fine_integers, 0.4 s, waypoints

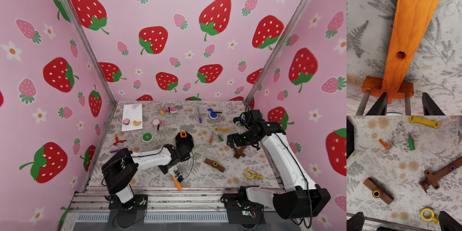R 247 -279 204, 28 9 -96, 19 -98 -4, 96. L 180 109 43, 19 19 -96, -68 74 1, 47. Camera -118 62 886, 63 0 -78, -1 -100 -1
24663,-27875,20392,-30322,-2787,-4476,9560,17981,10913,4268,-10451,26901,1617,4695

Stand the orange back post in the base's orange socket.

24657,-27876,20388,-30322,-2787,-4476,9560,16221,8288,4157,-6612,27646,1206,4593
